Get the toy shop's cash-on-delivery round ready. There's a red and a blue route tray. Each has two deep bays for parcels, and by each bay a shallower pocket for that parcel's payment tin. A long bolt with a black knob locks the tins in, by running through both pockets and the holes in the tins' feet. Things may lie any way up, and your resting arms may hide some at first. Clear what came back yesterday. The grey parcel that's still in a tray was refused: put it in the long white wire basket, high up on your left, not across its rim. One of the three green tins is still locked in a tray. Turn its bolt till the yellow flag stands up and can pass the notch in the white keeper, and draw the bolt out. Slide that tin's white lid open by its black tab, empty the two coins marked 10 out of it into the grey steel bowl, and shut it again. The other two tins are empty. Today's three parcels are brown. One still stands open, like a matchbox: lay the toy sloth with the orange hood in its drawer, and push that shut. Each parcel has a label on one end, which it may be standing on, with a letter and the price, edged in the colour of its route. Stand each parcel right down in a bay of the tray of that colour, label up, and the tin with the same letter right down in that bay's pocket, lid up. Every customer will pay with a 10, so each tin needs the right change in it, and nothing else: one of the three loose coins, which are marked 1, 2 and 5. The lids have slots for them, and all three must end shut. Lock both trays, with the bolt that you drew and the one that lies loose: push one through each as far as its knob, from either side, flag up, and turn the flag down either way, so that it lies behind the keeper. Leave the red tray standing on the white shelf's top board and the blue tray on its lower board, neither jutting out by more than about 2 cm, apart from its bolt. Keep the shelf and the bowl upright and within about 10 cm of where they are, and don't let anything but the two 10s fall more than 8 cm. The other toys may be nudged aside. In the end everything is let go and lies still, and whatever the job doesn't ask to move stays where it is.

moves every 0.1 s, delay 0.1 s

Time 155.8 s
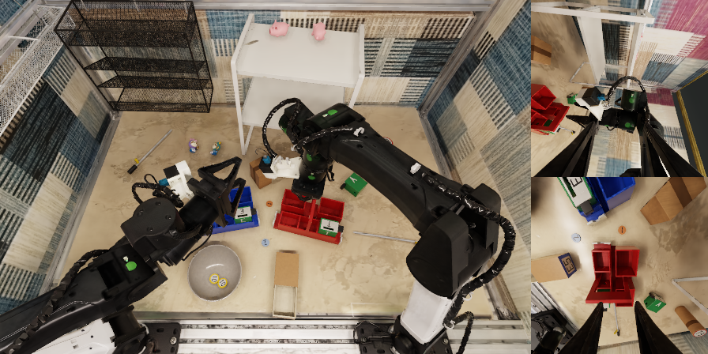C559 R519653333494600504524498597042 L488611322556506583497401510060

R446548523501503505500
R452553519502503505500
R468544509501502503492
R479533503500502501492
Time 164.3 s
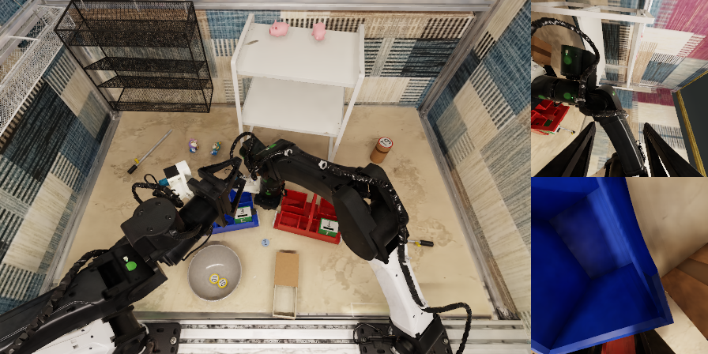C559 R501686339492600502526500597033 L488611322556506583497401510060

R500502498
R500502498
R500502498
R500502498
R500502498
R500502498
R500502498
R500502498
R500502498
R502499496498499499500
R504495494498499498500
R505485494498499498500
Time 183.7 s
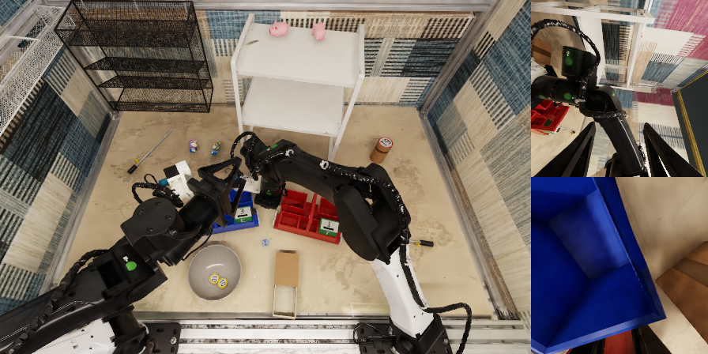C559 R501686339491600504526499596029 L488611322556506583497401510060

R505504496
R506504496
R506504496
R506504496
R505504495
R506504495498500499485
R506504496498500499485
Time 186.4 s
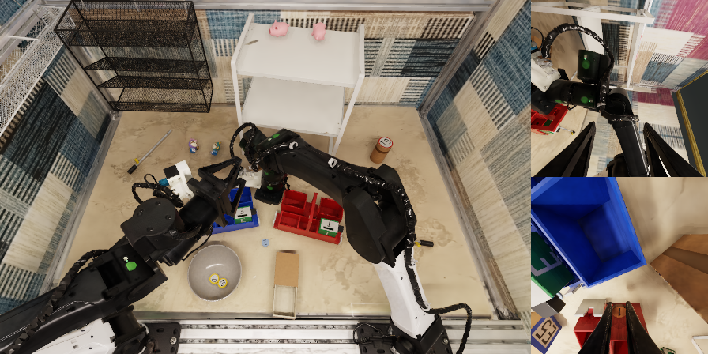C559 R501675338491600503526500597018 L488611322556506583497401510060

R501504498
R501505498
R501505499
R501505499
R501505499
R501505499
R501505499
R501504499
R500504499
R502501497
R503498496498500499500
R503492496
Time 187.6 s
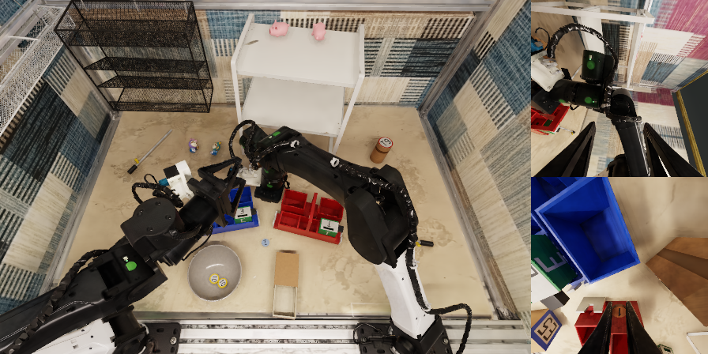C559 R502675338492600502525500597018 L488611322556506583497401510060

R502485497
R499482500
R496480504502500502500
R496484504
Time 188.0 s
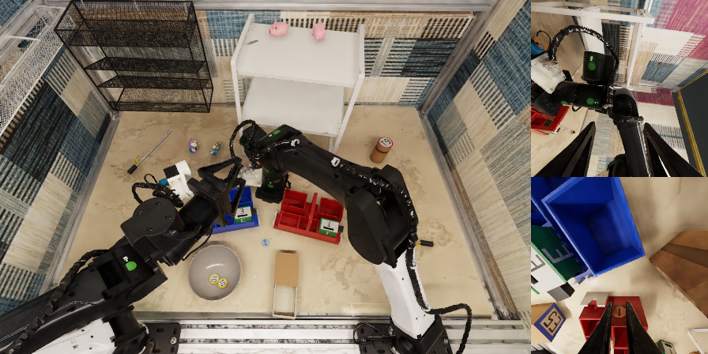C559 R503673337493600500525501597018 L488611322556506583497401510060

R497490502
R498491502
R497491503
R497491503
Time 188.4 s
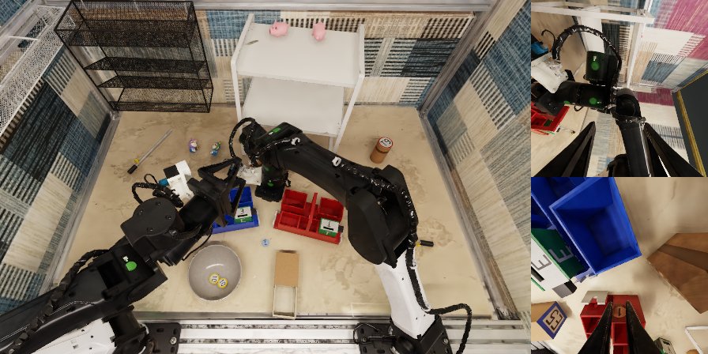C559 R502673337493600501525501597018 L488611322556506583497401510060

R497490503
R498492503
R499494502
R499496500
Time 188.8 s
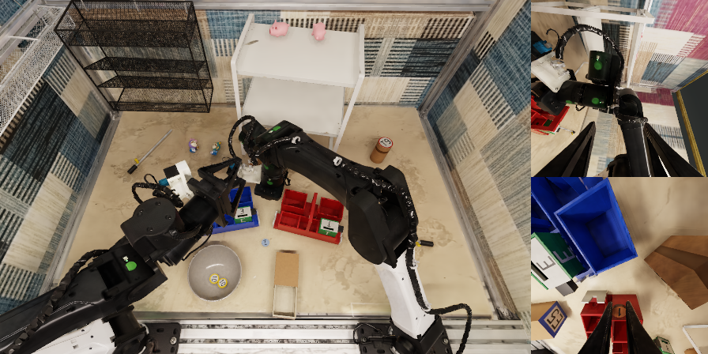C559 R502671338493600501525500597018 L488611322556506583497401510060

R499496500
R499496500
R499497501
R499497501
R499497501
R500498500
R500498500
hold
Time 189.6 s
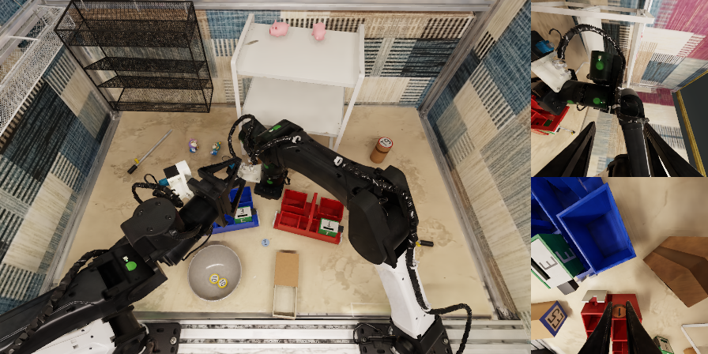C559 R502670338492600502525500597018 L488611322556506583497401510060

hold
R500502499
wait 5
R509493502502505497500
R517485504504509493500
R528464510512517491500
R537446516518524489500
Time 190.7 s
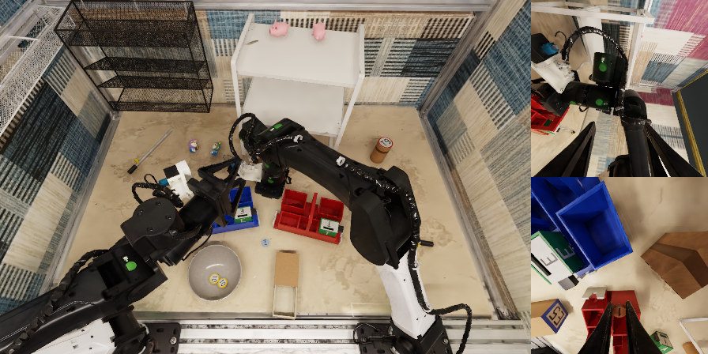C559 R504667338496600505530497595018 L488611322556506583497401510060

R543430520527531491500
R546423521532535493500
R544428520538539499500
R541438518541540504500
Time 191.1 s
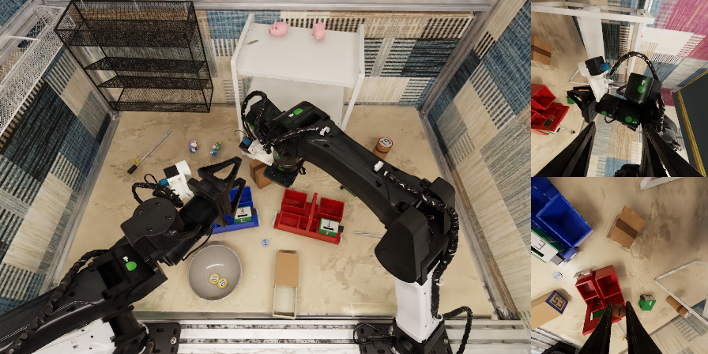C559 R514646342503596529551474582018 L488611322556506583497401510060

R537456511542540509500
R529464509544539514500
R524476501545538519500
R521481497547537524500
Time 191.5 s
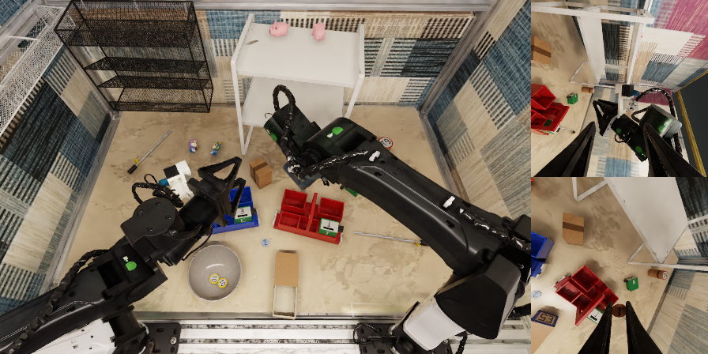C559 R527633339513581557576454547018 L488611322556506583497401510060

R520493489548535529500
R519499484549534533500
R517512477549532538500
R515519473549531541500
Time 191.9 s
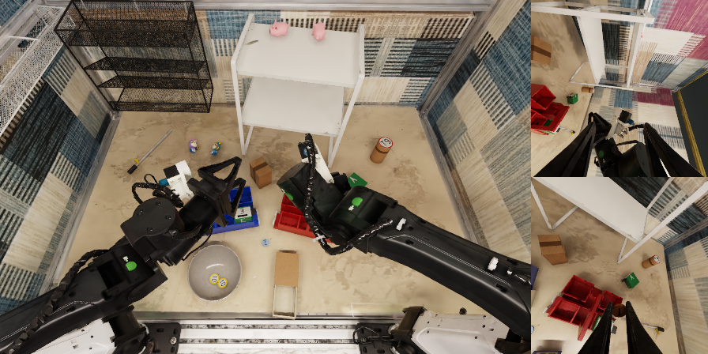C559 R536639328518555582593464503018 L488611322556506583497401510060

R512532470545526540500
R509538469541522538500
R506537477531516528500
R503535486522510519500
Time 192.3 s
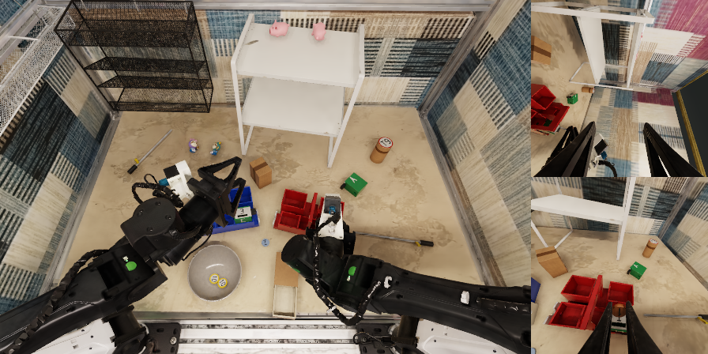C559 R539655316519536591598488484018 L488611322556506583497401510060

R505522496515508511500
R507512500510506504500
R505500502509506503500
R505497502508505501500
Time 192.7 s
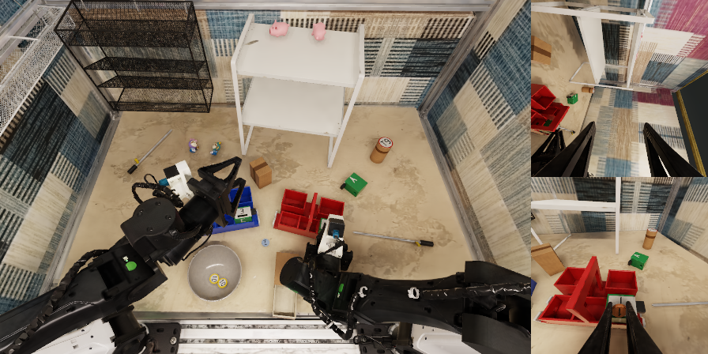C559 R539665314520529593598499479018 L488611322556506583497401510060

R506498501506505500500
R507498501506504499500
R507499500505504498500
R507499500505504498500
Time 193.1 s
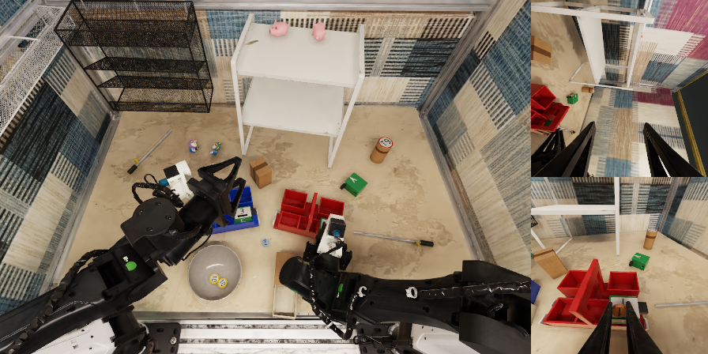C559 R539664314520528594598501478018 L488611322556506583497401510060

R506499500504504497500
R505498500503503499500
R503498500502502500500
hold
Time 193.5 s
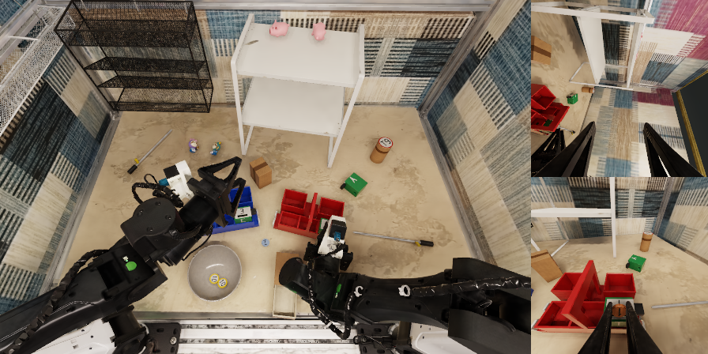C559 R541664314524524594597500475018 L488611322556506583497401510060

hold
hold
hold
hold
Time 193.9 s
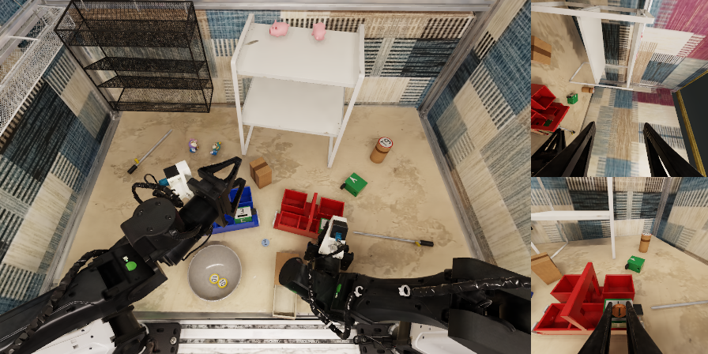C559 R541664314524524594597501475019 L488611322556506583497401510060

R499501500
R498502500500500500500
R497505500
R496506500
R495506501
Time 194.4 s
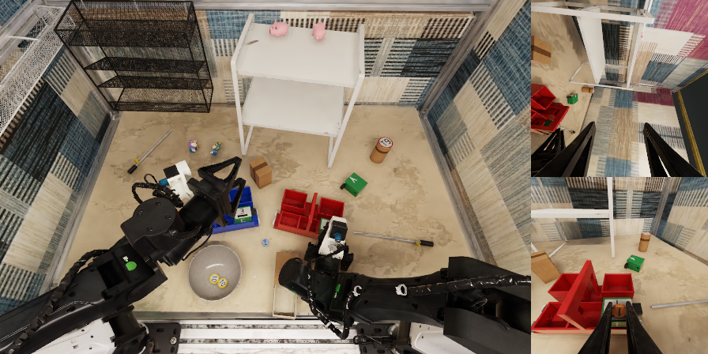C559 R541666314525524594597499475019 L488611322556506583497401510060

R494504501502500503500
R495503503502499503500
R495503503501499503500
R496504503
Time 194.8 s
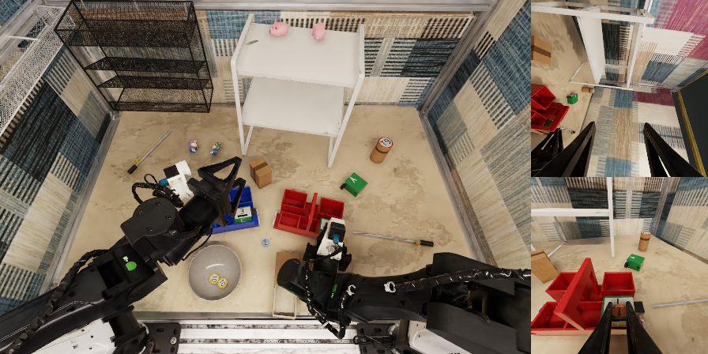C559 R541666314525523594597500474019 L488611322556506583497401510060

R498505503
R500505503
R502506502498499498500
R501506501498499498500
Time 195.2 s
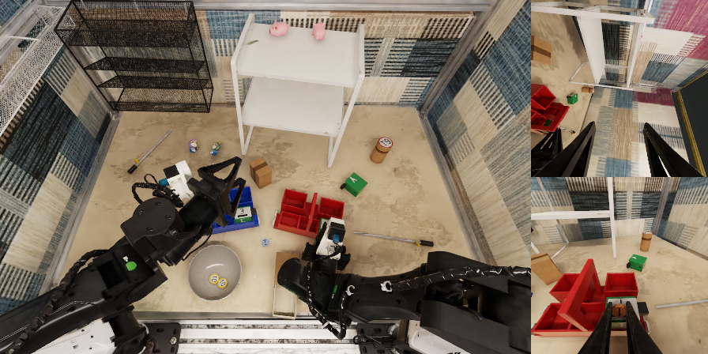C559 R541667315525522594597502474019 L488611322556506583497401510060

R500505501498499498500
R500504501
R500503501
R500503501
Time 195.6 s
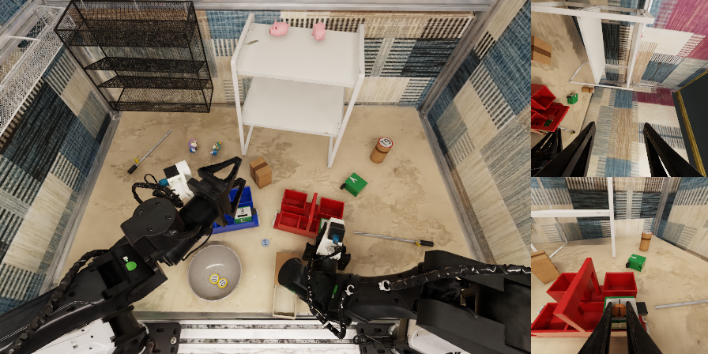C559 R541667315525522594597501474019 L488611322556506583497401510060

R499503501
R499503501
R499503500
R499503500
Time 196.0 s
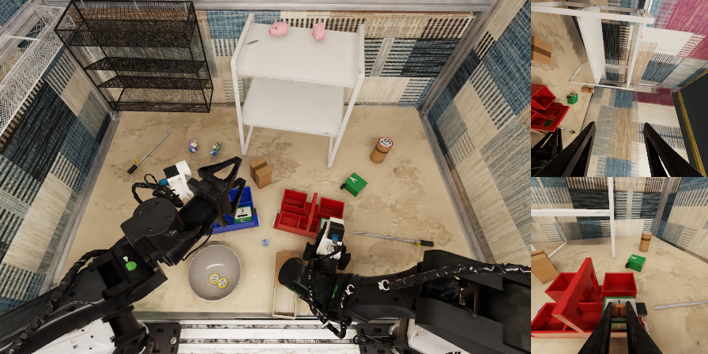C559 R541667315525522594597500474019 L488611322556506583497401510060

R499502500
hold
hold
hold
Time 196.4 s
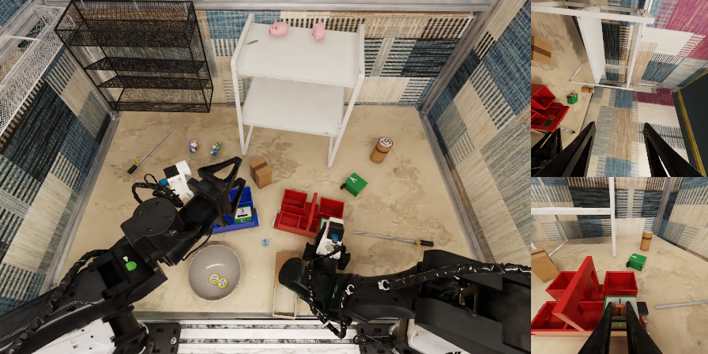C559 R540668315524523594597500475019 L488611322556506583497401510060

hold
R500500500500500500514
R500500500500500500509
hold
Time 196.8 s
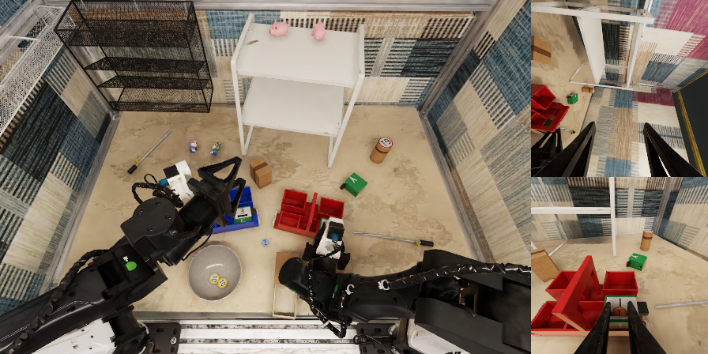C559 R540668315524523594597500475030 L488611322556506583497401510060

hold
R504499495499501498500
R509497491498502496500
R507489488499501497500
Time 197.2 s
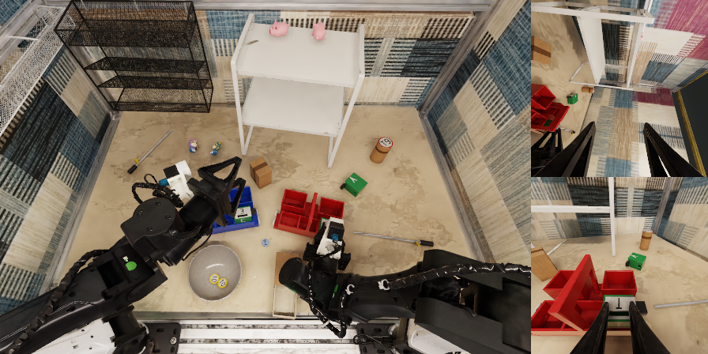C559 R541668315525524594597499474028 L488611322556506583497401510060

R504482485500501497500
R495478488502500501500
R489476493503500504500
R495481496504500503500
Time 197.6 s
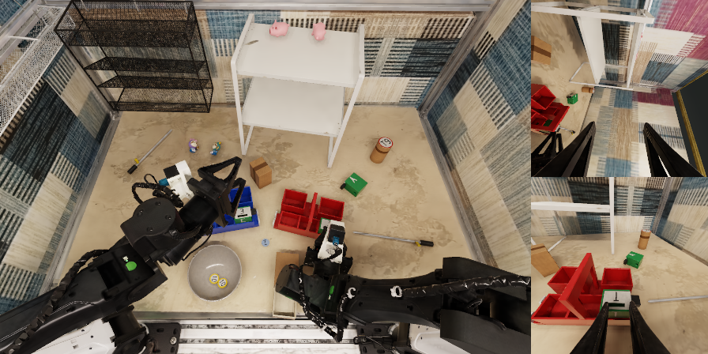C559 R540665311524527593597498475028 L488611322556506583497401510060

R499485498504501502500
R500488499504501501500
R499489499504501501500
R497488500504500502500
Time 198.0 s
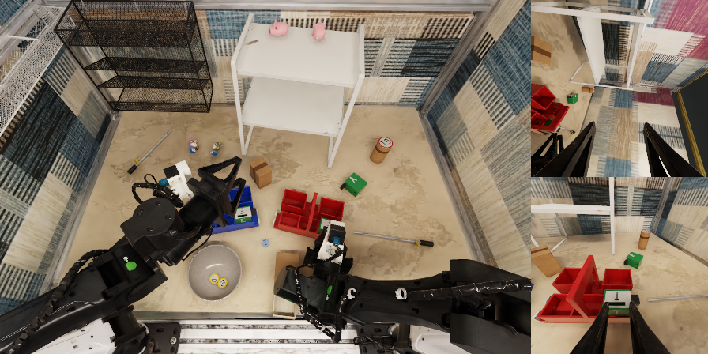C559 R541664311525527593597497475028 L488611322556506583497401510060

R496488500505500502500
R497489501505500502500
R498491501504501501500
R499494501
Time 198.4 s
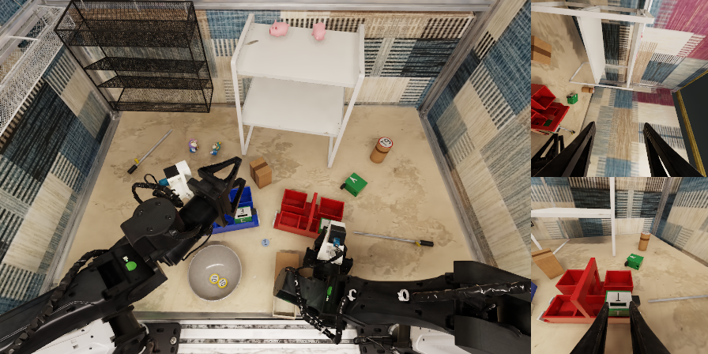C559 R540662311524525594597499475028 L488611322556506583497401510060

R499496500
hold
R502501499
R501502500
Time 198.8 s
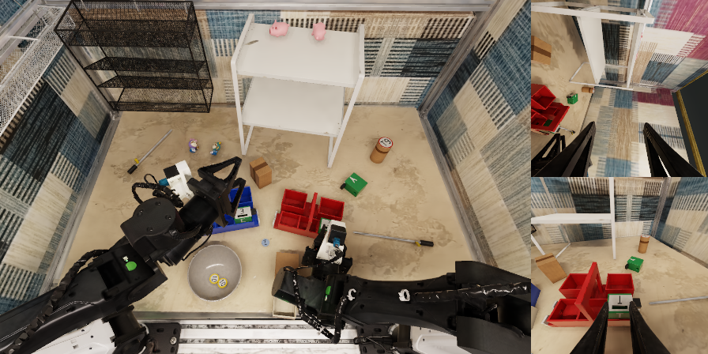C559 R539661311525523594597500474028 L488611322556506583497401510060

hold
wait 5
R496494502497497497500
R491488505495493494500
R480470513493487494500
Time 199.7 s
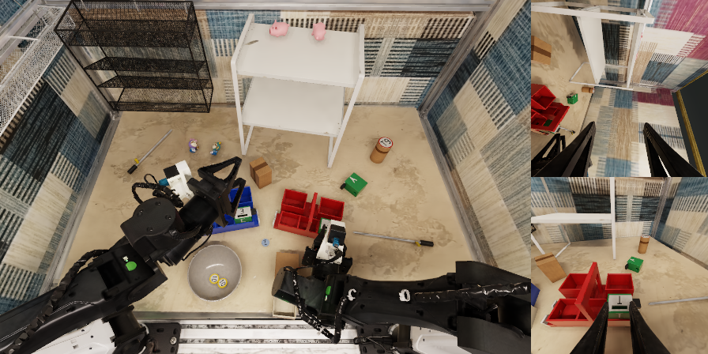C559 R539659311524523594597498476028 L488611322556506583497401510060

R470458519491481495500
R458455529489473497500
R444455536488466498500
R432465544488461500500
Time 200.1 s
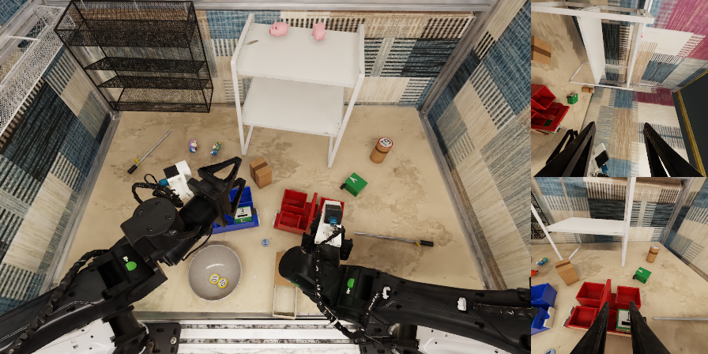C559 R534648317513529595599495488028 L488611322556506583497401510060

R424474547489457502500
R424492549490457503500
R424505548491457503500
R430517544493461505500
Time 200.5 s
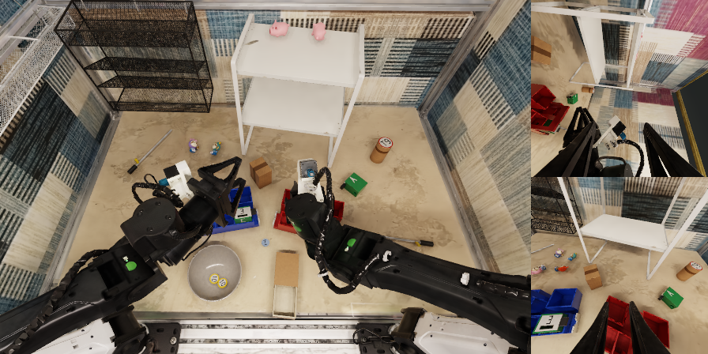C559 R519643334487542590599495516028 L488611322556506583497401510060

R435521542496465507500
R445527535499472508540
R454531530501477508540
R466524520502484507523
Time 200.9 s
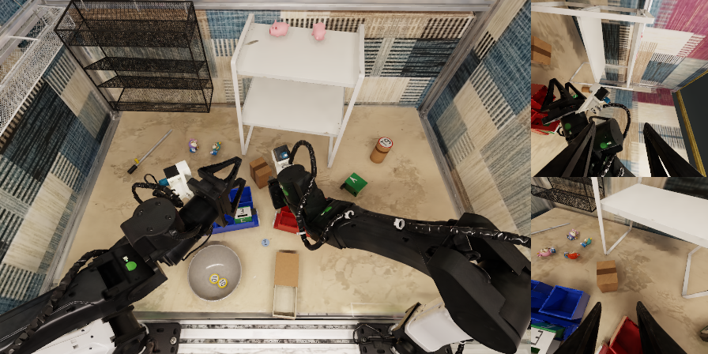C559 R507660347469554578592496539057 L488611322556506583497401510060

R475515515502488507500
R480494511505491508500
R481482510506493509500
R482478509507494509500
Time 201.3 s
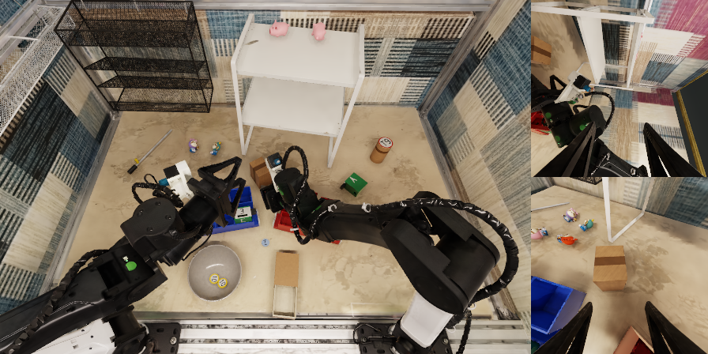C559 R504672349464558573589497545069 L488611322556506583497401510060

R483479508506494508500
R484480507505494508500
R484482506505494507500
R487484506504495506500
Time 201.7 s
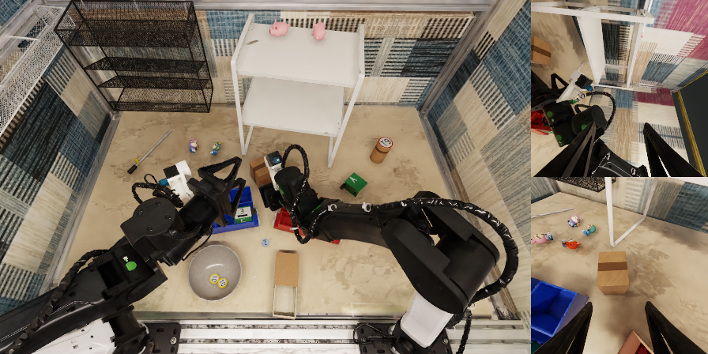C559 R502669350461555574588499547069 L488611322556506583497401510060

R491489504503497504500
R495494502502498503500
R498498501
hold
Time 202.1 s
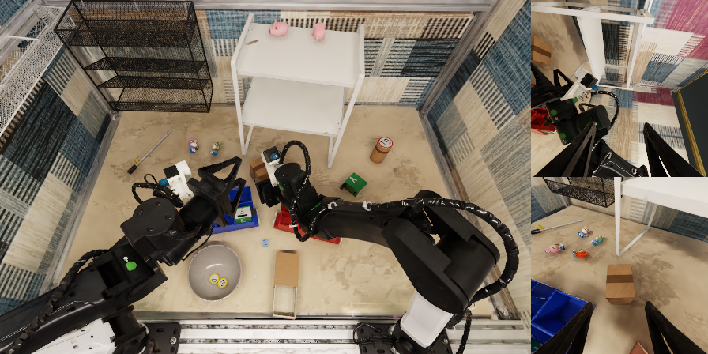C559 R500666351456550574586501550069 L488611322556506583497401510060

R502503499
R502504499
R502504499
R502504499
R502503499
